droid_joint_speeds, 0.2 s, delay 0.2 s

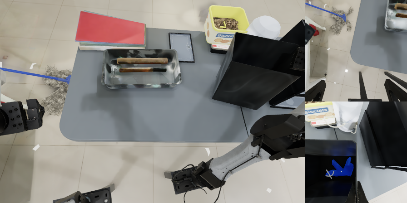R joints -53 115 139 -77 -7 -25, 305 -596 319, 45 -40 -80, -48 -86 16, 3. L joints 14 76 98 -84 5 12, 269 279 318, 49 2 -87, 0 -100 -3, 95. Camera 75 13 724, 38 -17 -91, -21 -97 9

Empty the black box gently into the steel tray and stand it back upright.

[0.03, 0.00, 0.03, -0.02, 0.04, 0.03, 1.00, 0.00, 0.00, 0.00, 0.00, 0.00, 0.00, 0.00]
